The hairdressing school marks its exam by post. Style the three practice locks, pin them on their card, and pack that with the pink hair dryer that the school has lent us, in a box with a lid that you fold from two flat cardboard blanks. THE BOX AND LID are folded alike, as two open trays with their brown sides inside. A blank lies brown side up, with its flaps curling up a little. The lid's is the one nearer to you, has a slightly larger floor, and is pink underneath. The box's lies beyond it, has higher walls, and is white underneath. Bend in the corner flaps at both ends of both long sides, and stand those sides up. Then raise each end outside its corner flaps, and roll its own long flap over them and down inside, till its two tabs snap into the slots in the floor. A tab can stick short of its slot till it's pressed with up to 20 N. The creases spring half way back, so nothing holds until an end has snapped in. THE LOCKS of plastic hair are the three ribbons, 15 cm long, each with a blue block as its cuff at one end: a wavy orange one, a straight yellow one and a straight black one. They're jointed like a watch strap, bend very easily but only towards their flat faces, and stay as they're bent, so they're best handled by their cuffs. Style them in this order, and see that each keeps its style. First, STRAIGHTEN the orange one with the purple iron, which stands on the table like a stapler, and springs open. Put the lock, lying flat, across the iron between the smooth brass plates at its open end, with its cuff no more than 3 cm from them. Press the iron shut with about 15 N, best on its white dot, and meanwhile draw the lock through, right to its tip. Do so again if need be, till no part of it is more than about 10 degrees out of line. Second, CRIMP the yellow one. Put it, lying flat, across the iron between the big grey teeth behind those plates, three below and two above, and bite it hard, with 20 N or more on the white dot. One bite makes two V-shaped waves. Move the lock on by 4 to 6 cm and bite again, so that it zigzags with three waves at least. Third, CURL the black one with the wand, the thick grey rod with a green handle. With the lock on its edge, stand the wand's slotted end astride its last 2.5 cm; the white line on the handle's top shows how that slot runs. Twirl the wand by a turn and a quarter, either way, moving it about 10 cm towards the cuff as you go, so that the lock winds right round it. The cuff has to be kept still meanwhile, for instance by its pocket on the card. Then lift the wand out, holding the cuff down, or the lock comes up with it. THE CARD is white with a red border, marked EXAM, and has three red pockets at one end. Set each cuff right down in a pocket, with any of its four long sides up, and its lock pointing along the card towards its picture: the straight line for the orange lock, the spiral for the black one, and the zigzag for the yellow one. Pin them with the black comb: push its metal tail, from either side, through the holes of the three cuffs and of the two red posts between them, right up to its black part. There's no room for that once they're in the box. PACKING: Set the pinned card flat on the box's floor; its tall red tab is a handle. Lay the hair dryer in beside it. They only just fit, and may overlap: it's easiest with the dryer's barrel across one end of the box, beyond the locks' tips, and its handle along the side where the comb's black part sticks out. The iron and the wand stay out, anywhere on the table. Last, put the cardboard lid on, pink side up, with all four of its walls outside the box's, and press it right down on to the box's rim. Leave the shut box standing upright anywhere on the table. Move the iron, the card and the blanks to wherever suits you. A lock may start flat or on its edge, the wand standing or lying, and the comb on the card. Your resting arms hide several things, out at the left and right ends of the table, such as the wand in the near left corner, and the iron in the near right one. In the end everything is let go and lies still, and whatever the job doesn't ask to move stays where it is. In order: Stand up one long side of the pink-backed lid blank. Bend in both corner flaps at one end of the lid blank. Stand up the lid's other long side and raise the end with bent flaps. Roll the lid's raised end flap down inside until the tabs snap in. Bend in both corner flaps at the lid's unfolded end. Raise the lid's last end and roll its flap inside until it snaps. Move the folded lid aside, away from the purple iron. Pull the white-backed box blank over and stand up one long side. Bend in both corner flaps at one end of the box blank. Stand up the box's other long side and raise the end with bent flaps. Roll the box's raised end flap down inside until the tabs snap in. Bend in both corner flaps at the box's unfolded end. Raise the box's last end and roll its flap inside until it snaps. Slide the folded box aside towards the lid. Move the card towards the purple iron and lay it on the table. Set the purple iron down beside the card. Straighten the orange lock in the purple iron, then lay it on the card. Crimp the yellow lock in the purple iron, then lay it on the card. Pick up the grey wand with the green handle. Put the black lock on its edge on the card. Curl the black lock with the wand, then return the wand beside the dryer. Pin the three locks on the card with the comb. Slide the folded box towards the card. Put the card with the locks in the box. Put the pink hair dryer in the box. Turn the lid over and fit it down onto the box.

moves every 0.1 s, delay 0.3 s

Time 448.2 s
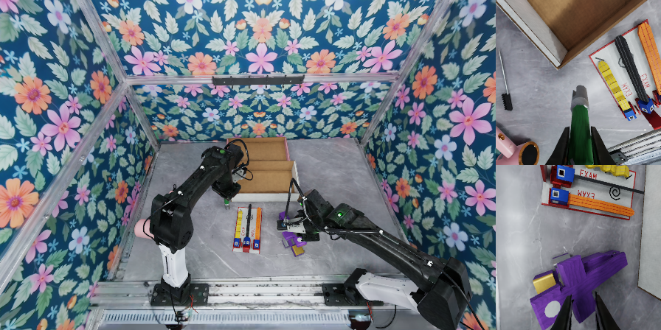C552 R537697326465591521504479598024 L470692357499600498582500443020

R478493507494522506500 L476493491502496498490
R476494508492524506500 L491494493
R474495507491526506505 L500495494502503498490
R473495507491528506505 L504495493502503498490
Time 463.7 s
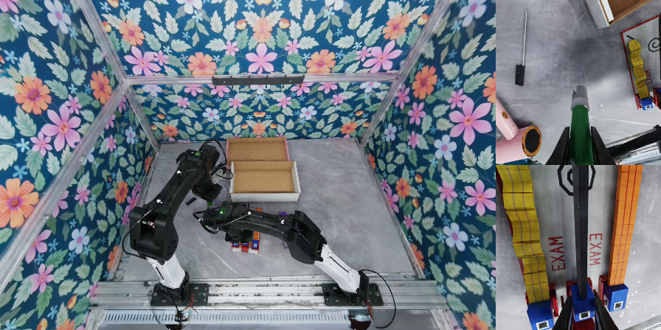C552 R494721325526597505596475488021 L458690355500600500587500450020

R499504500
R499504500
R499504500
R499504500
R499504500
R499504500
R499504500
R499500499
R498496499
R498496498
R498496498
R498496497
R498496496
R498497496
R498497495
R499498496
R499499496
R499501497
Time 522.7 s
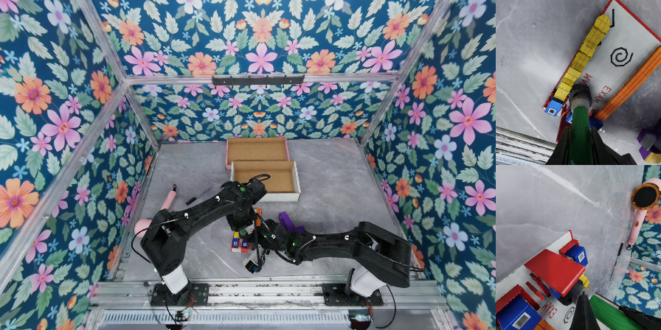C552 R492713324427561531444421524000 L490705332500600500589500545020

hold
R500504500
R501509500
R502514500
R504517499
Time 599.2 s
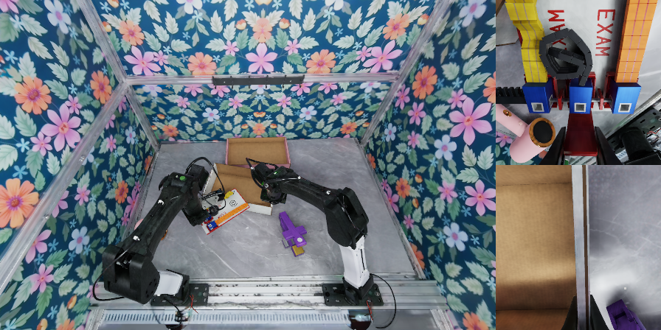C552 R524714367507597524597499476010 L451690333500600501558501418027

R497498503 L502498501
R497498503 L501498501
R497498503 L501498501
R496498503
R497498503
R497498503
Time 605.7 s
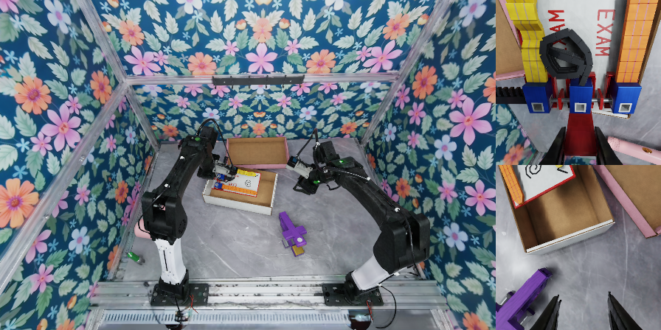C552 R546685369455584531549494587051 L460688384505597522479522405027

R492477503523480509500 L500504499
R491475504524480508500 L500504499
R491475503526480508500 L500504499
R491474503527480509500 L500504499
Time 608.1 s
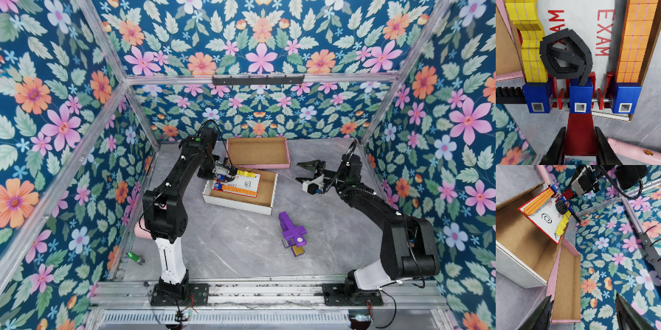C552 R544672376412520542499409541062 L460689384505598521479522405027

R499494493504495502500
R499495493504495501500
R499495493503495501500
R499495493503495501500
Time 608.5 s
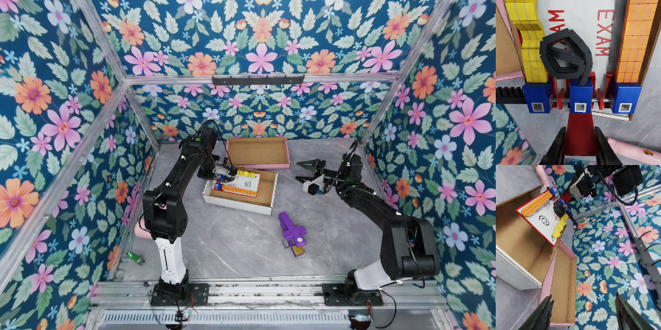C552 R543671376411518541499408539062 L460689384505598521479522405027

R499495493503495502500
R499495493503496502500
R499495494503496502500
R499495494503496502500
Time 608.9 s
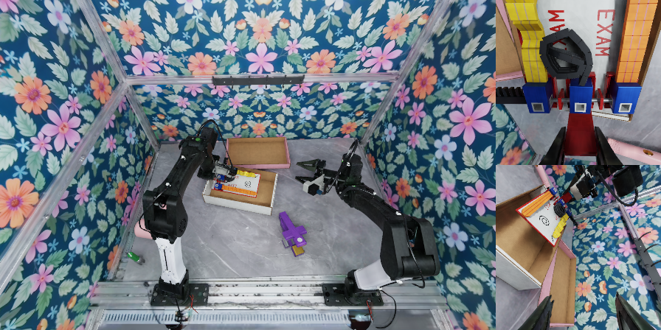C552 R543671376411518541499408538062 L460689384505598521479522405027

R499495493503496502500
R499496493502496502500
R499496493502496502500
R499494494509492503505
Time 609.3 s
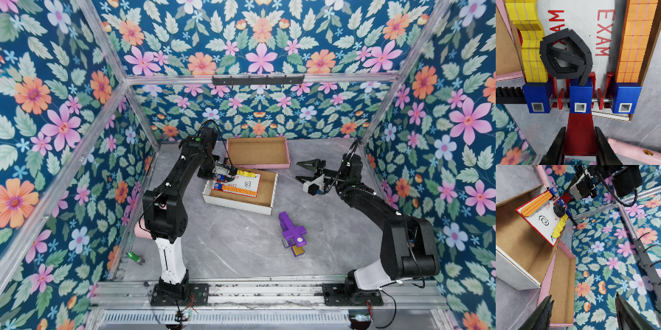C552 R543671376411518541499407538062 L460689384505598521479522405027

R499492494516488504505
R499491495522485504500
R499489494525483504500
R499485492528482505500
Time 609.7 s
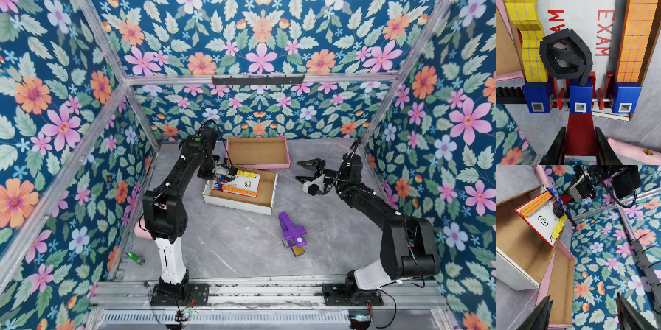C552 R543671376410515540499406534067 L460689384505598521479522405027

R499483491530482505500
R499484490524486503500
R499485488517489502500
R500485488512492501500
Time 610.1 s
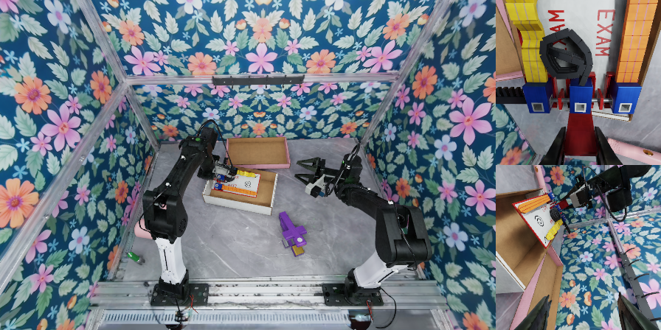C552 R543671378405504530500401513067 L460689384505598521479522405027

R501489490508494500500
R501493492505496500500
R501495493503497500500
R502495494503497500500
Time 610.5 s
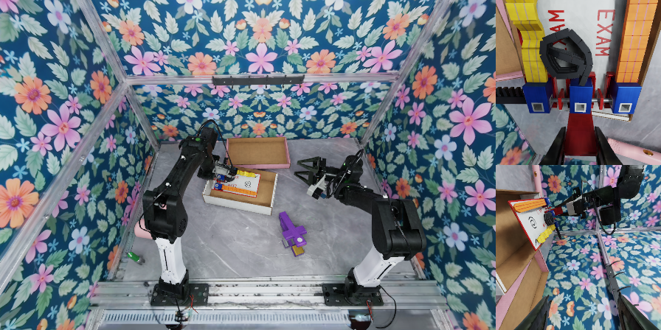C552 R542668377403500525501400503067 L460689384505598521479522405027

R502496494503497500500
R502496494502497500500
R502496494502497500500
R502496494502497500500
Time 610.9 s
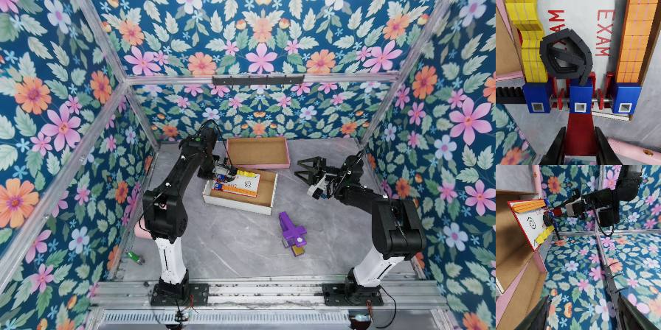C552 R542668376403499525501400502067 L460689384505598521479522405027

R502496494502497500500
R502496494502497500500
R502496494502497500500
R502497494502497500500
R501497495502497500500
R500498496
R500499496
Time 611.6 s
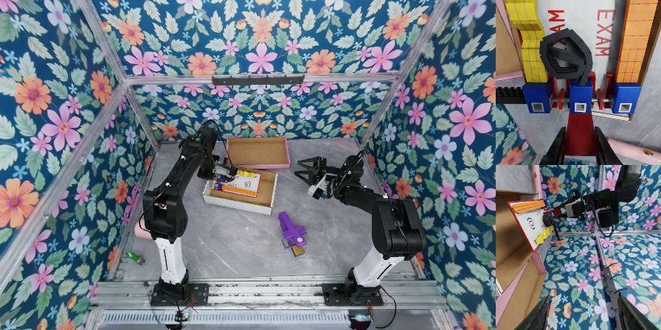C552 R543667376403499524501400501067 L460689384505598521479522405027

R500499497
R500499498
R500499498
R500499498
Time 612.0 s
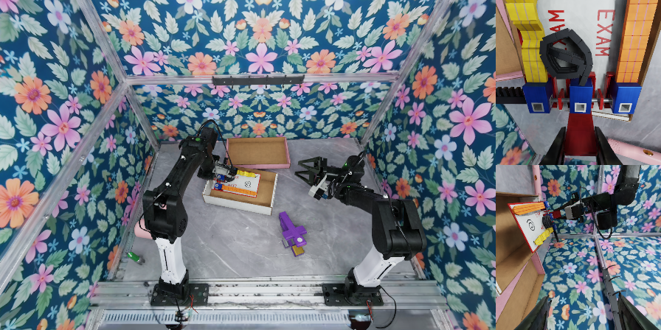C552 R543667375403499523501400500067 L460689384505598521479522405027

R500500498
R500500498
R500500498
R500500498
R500500498
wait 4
L498504497501500500490
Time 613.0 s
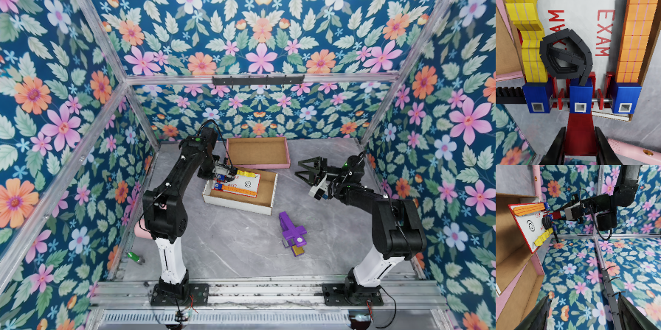C552 R543667375403499522501400500067 L460689384505598521479522405027

L495509495503500499490
L496506495503500499490
L497497499506500499490
L500487506510500498490
L500488505510501498490
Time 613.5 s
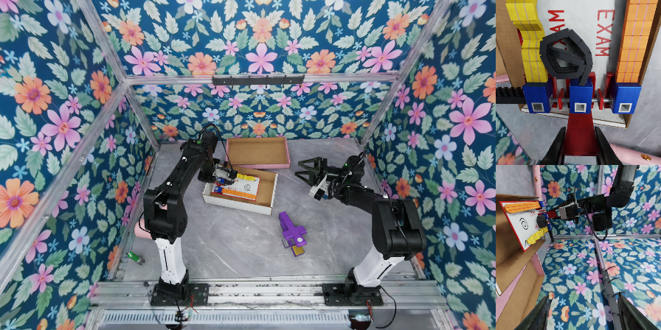C552 R543667375402499522501400500067 L458697380504599516479516404027

L500491504508501498490
L500494504507500498490
L500494504507500498490
L501493504507500499490
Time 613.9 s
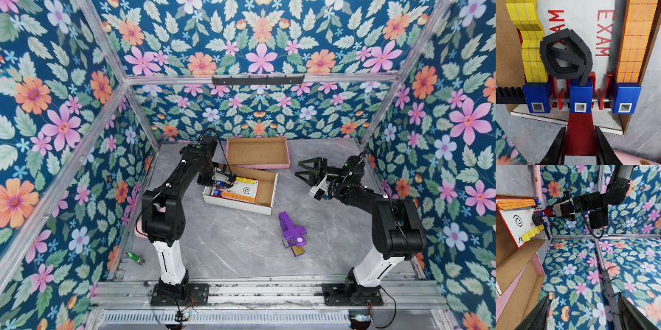C552 R543667375402499522501400500067 L458698380505598519479520404027

L501489505507500499490
L501485506507500499490
L501484505507500499490
L501484503506500499490
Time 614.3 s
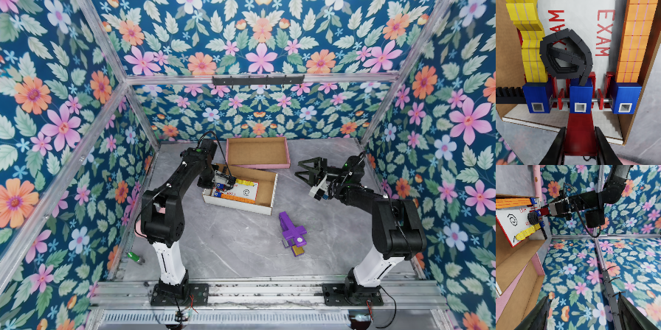C552 R543667375402499522501400500067 L458701380505598520479521404027

L500485502506500499490
L500485502505500499490
L500485502505500499490
L500485503505500499490
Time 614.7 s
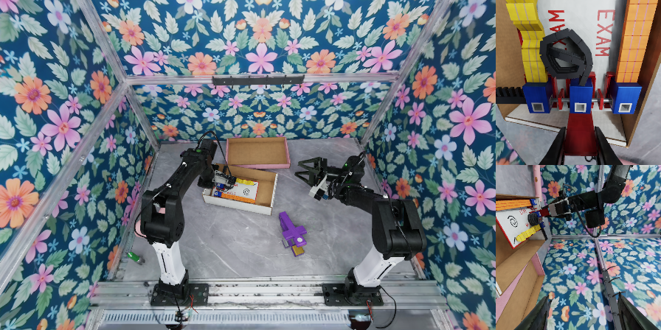C552 R543667375402499522501400500067 L458701381505598521479522405027

L501485503505500499490
L501485503505500499490
L500485503505500499490
L500485503505500499490
L500485503505500499490
L501481503506500499490
L501477503508500499490
L501481503506500499490
L500489503504500499490
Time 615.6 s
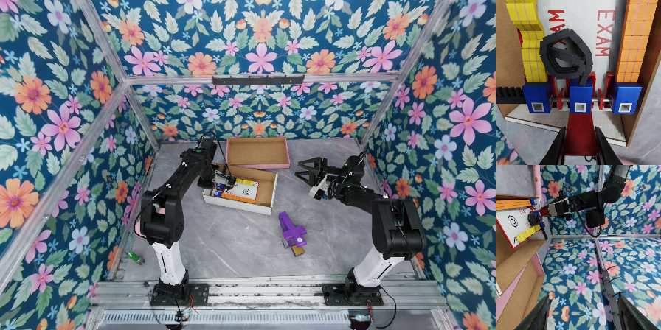C552 R543667375402499522501400500067 L458700381505598521479522405027

L500497502
L500498502
L500498502
L500497502
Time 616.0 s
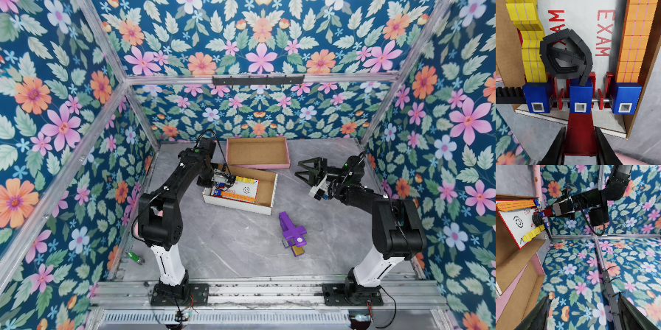C552 R543667375402499522501400500067 L458697381506597525479525405027

L501496503
L501496502
L501496501
L500497501
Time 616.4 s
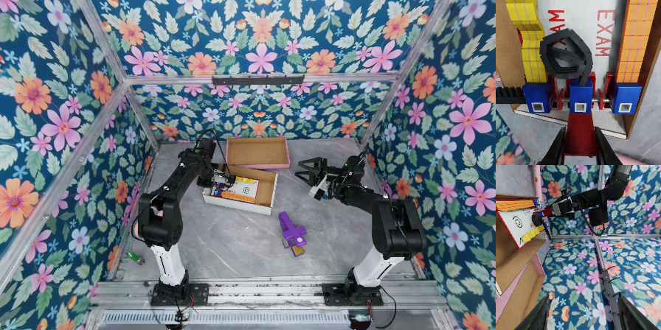C552 R543667375402499522501400500067 L458698381506597525480526406027

L500497501
L500497501
L501497500
L500497500
L500497500
L500496500
L501496500
L501505501498500501490
L501513502496500501490
L501521503494500501490
L501529503492500502490
L501531504490500502490
L501527505490500503490
L501522506489500503490
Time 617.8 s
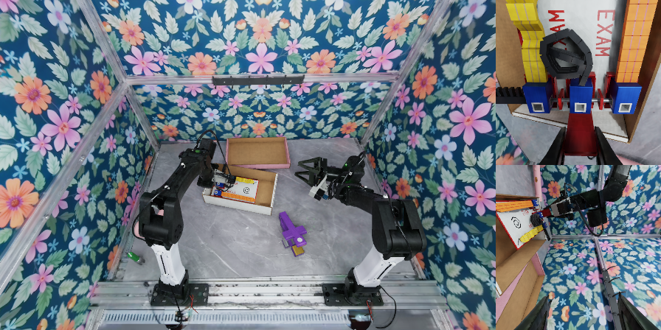C552 R543667375402499522501400500067 L458702381505597522479522405027

L501518504488500503490
L500513501490500503490
L499514496489500503490
L499514493489500503490
